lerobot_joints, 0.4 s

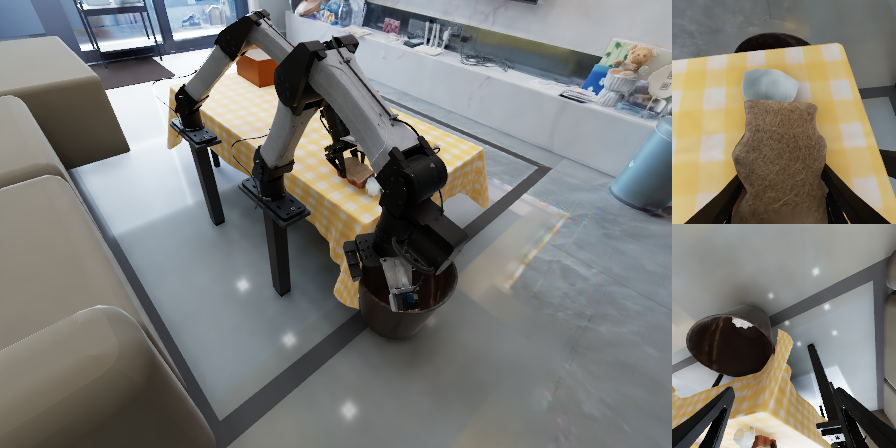R joints -92 120 94 -71 -4 26, -4 -597 63, 8 13 -99, -87 49 0, 94. L joints -58 136 101 -23 23 32, 240 -284 29, -8 -62 -78, -99 12 1, 62. Camera -350 -814 553, 52 51 -68, 74 -68 5
{"right_j1.pos": -92.5, "right_j2.pos": 120.4, "right_j3.pos": 94.1, "right_j4.pos": -71.4, "right_j5.pos": -3.8, "right_j6.pos": 26.3, "right_grip.pos": 100, "left_j1.pos": -58.2, "left_j2.pos": 135.7, "left_j3.pos": 100.6, "left_j4.pos": -23.4, "left_j5.pos": 23.4, "left_j6.pos": 31.6, "left_grip.pos": 66}

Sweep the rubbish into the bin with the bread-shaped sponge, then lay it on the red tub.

{"right_j1.pos": -92.5, "right_j2.pos": 120.4, "right_j3.pos": 94.1, "right_j4.pos": -71.4, "right_j5.pos": -3.8, "right_j6.pos": 26.3, "right_grip.pos": 100, "left_j1.pos": -63.8, "left_j2.pos": 146.4, "left_j3.pos": 119.6, "left_j4.pos": -28.8, "left_j5.pos": 16.3, "left_j6.pos": 20.9, "left_grip.pos": 50}
